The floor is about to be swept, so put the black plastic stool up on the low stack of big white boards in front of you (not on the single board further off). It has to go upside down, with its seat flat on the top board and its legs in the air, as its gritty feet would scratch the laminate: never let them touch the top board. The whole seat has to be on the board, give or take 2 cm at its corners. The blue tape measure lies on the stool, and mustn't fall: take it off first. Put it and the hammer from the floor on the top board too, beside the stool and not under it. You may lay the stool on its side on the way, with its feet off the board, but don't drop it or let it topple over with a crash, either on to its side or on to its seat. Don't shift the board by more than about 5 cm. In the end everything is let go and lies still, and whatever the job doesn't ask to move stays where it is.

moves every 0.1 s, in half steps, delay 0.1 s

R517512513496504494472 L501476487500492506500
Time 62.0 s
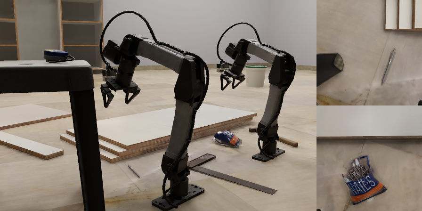C511 R595555665470590531572500570093 L468553544468588534575502567093

R531522525494508489472 L501452475501486515500
R562542545486516482485 L503408452504472529500
R582558555480518475500 L509374433507462539500
R601570560472518472500 L515354416511452545500
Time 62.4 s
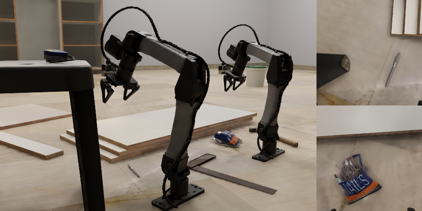C511 R601559670476593529577499564066 L466546542458585532569507572093

R608574560470516472500 L516354408513446545500
R613572558471514476500 L508374405512442541500
R613566556473510481500 L498390405512440537500
R614562554476508484500 L484404408511436534500
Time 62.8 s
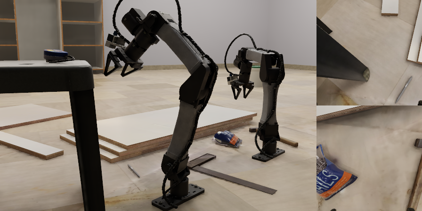C511 R619572681492598516585498552066 L467523531431567526547515587093

R613562552477506487500 L473410408511434532500
R611564551480504490500 L456422408510430530500
R611564551483502494500 L448428407511428528500
R600556547489500496500 L439438413510428525500
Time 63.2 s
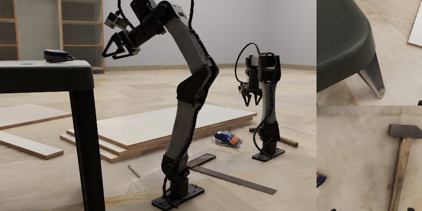C511 R638583690499600504590499544066 L462508520414551507516514598093

R587550542493498497500 L435440413509428527500
R563536531496496499500 L439448419510432525500
R549528523497494501500 L445452425510438525500
R525514512497494501500 L462456436507450526500
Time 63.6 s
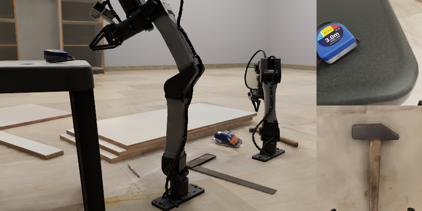C511 R653591697500600501591499540066 L449501511412543480482510598093

R511506506497494501500 L474466445507460522500
R500502500497494501500 L486476463503472514500
R499502497497494501500 L495478474504482512500
R498502495496496500500 L497486486502490507500
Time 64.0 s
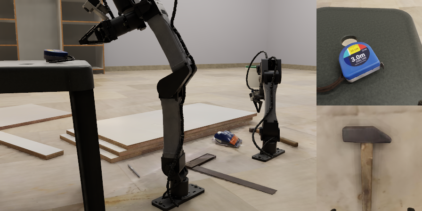C511 R655592699501600502591499542066 L443497504413536465465505593093

R498502495495496502500 L502498488499492502500
R498502493495496502500 L502498488499494502500
R498502493495496502500 L502498488499494502500
R497502492495496502500 L504494491500494504500
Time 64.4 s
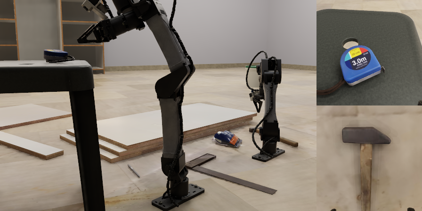C511 R655592699501600502591498542066 L442496504414535464463505593093

R496502494495498502500 L506488489502494507500
R496502494495498502500 L509486488502494507500
R497502492495498502500 L509486488502496507500
R497502492495498502500 L508488490500496504500
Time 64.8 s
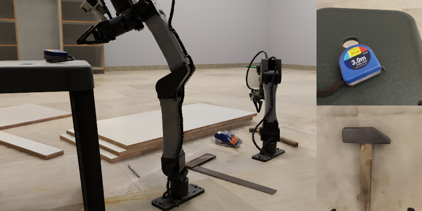C511 R655592699501600502591498542066 L442497504414536464463505593093

R497502492495498502500 L508488490500496504500
R496502494495498502500 L508488490500496504500
R496502494495498502500 L505496491
R497502492 L503502493
R497502492495498502500 L501502492
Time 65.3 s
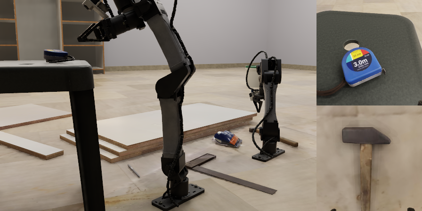C511 R655592699501600502591498542066 L443495504413534464463504593093

R497504492495498502500 L501502492
R497504492495498502500 L501502492
R497504492495498502500 L503500493
R497504492495498502500 L503498493
R497504492495498502500 L504498491
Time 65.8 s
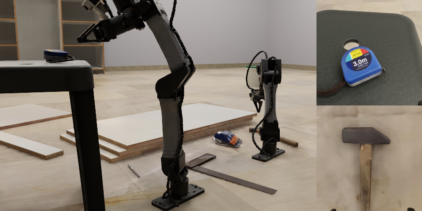C511 R655592699501600502590498543066 L442496504413535464463504593093

R497504492495498502500 L503498493
R496502494 L503498493
R497502497 L503498493
L503498493
L503500493
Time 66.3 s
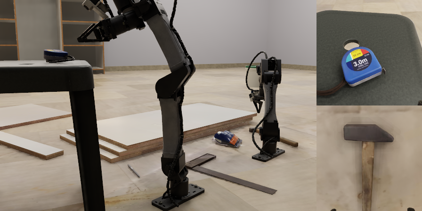C511 R655593698500600500590500543066 L443496504413534464463504593093

L501502492
L501502492
L503500493
L504496491
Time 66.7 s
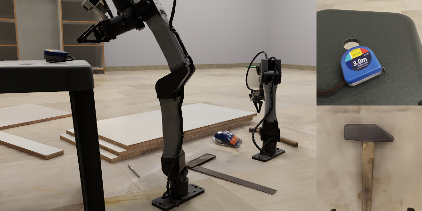C511 R655593698500600500590500543066 L442496504414535464463504593093

L505494491
L505494491
R505518515507502498500 L498498484502484505500
R510536530516504498500 L488504476503472508500
R510574519514506497500 L462512477503464508500
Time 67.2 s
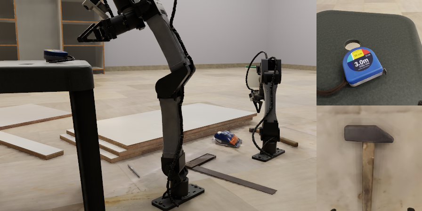C511 R655594699500600501590500543066 L442496503414535462461504592093

R509598505510508497500 L446510479504462512500
R508600497507508498500 L434512471502466511500
R508590501510508497500 L426526465500472506500
R509572510512506496500 L436528454499478504500
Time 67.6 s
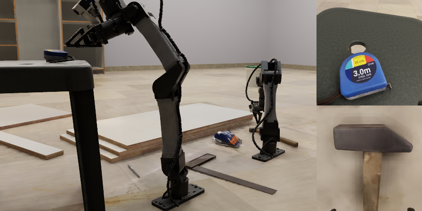C511 R655611696499600497591502542066 L433501501421534450448503585093

R506566511510506497500 L447520454499484504500
R505554508507504498500 L466508461500490506500
R504552501503504499500 L479500466500494506500
R503536499501504498460 L488498481500498504460
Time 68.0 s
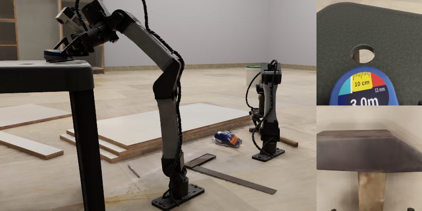C511 R655620696499600499591501541066 L424507494427536442439505579093

R503522499501504498460 L498490489500500504460
R504510501503504499460 L504484495500502506460
R503508499503504499474 L506486496498502506460
R503508497501504498479 L507484494498500506460
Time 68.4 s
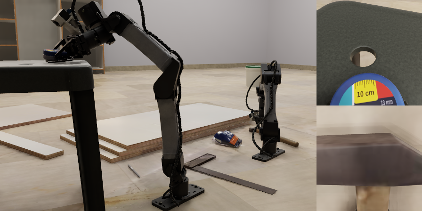C511 R655623696499600499591501541022 L422508492427536442439505579060

R501508496501502498479 L508486495499500504460
R501508496501502498479 L508486495
R501508496 L508486495
R501508496 L508486495
R501508496 L508486495
R501508496 L508486495
R504508495 L508486495
R504508495 L509486493
R501508496 L508486495
R501508496 L508486495
R501508496 L508486495
R501508496 L508486495
R501508496 L508486495
R502508494 L508486495
R503508493 L508486495
R503508493 L508486495
R502508494 L508486495
R502508494 L508486495
R502508494 L507486494
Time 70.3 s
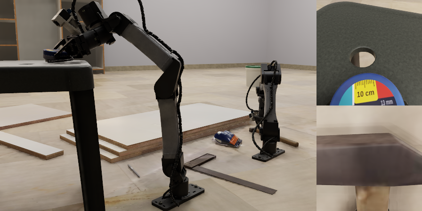C511 R655623696499600499591501541021 L422508492427536442439505579060

R500508494 L507488494
R502508494 L504492495
R500508494 L503498499
R502508494
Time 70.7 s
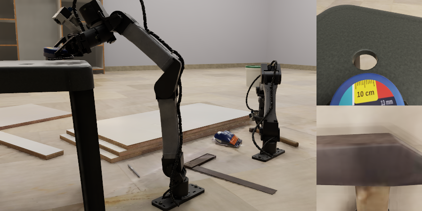C511 R655623696499600499591501540021 L423507492427535442439504579060

R502508494
R500482494 L511474506498500510490
R500456494 L518450513497502518490
R500406496 L528438551497518518490
R499354497501498498490 L537430587495534519490
R479344516507478498490 L544444615492550510490
R458354525510458497490 L543466623489556502490
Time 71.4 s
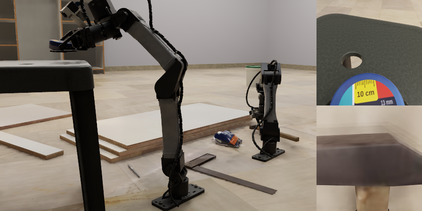C511 R655618695498600495591503540021 L425501499420530448446503584060

R435386520509440499490 L536486629486560497490
R419404516506428500490 L532504636484564492490
R418416518506426500490 L530516640483566489490
R423422522510426502490 L531522642483566489490
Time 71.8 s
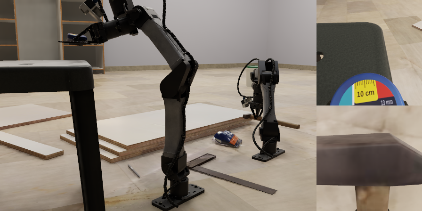C511 R646601702500600500577501564021 L436496521406527478479508597060

R424430527512426502490 L536528647481568488490
R421438528512424502490 L543530651481568488490
R417440526512424502490 L549532653482568491490
R415440527514424503490 L554538655482568491490
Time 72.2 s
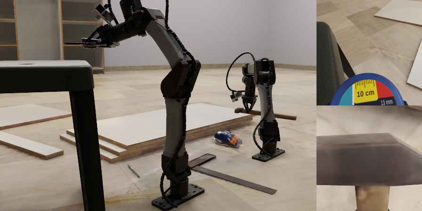C511 R635594708499600503549498587021 L444500543405531509515516598060

R413442525516424504490 L556548661480568490490
R413442525515424506490 L560546662484566492490
R414450523516424504490 L563550665486564492490
R413454525516424504490 L564558670486562492490
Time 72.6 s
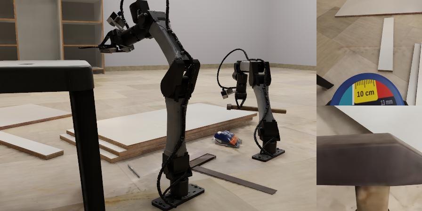C511 R621589714496600507514493599021 L457505564415538538548523585060

R412464522516422504490 L568562669486560492490
R410470522514422503490 L574560665489560494490
R412482522515422501490 L580562661492556493490
R412490522515424501490 L586564657495554492490
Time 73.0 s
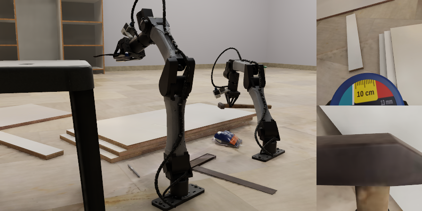C511 R608588719493599510477489597021 L469515585432546558572527564060

R419500522513426499490 L588564656497552492490
R422506524513430499490 L591570655497550492490
R438522523511442498490 L595574650497548490490
R447536521508454497490 L598576647500546489490
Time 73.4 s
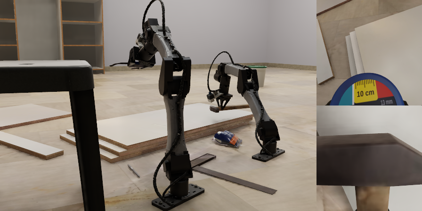C511 R595593723492599509445488583021 L483525605451552570587526542060

R463540518505472498490 L602578644502544490490
R475544520503482497490 L603580640502542488490
R483538517503490497490 L604584638504542489490
R488532515503494497490 L606586637505540487490
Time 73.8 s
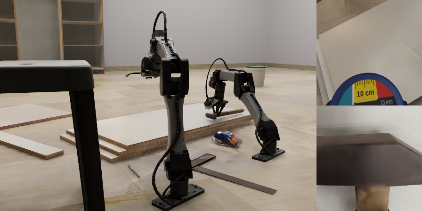C511 R590604725493600506434491574021 L498537623469556577595522522060

R489510511507496498490 L608588633508538486490
R487500506506496502490 L611588630509536486490
R489500502 L612588626514536486490
R488500504 L613584624516534485490
